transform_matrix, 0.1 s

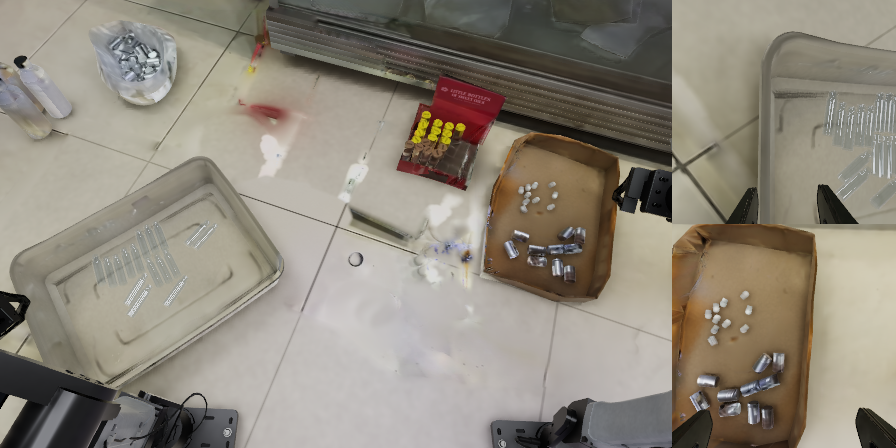R 364 -449 187, 45 -6 -89, -22 -97 -5, 90. L 161 563 129, 54 9 -84, 60 -74 30, 37. Camera -2 52 800, 45 1 -90, 4 -100 1
right matrix: 0.866 -0.220 0.449 0.364 -0.218 -0.974 -0.056 -0.449 0.450 -0.049 -0.892 0.187; gripper: 0.090
left matrix: 0.596 0.597 0.537 0.161 0.664 -0.743 0.090 0.563 0.452 0.303 -0.839 0.129; gripper: 0.037

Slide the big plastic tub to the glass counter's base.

right matrix: 0.866 -0.220 0.449 0.364 -0.218 -0.974 -0.056 -0.449 0.449 -0.049 -0.892 0.187; gripper: 0.092
left matrix: 0.583 0.567 0.581 0.165 0.649 -0.756 0.086 0.570 0.488 0.327 -0.809 0.135
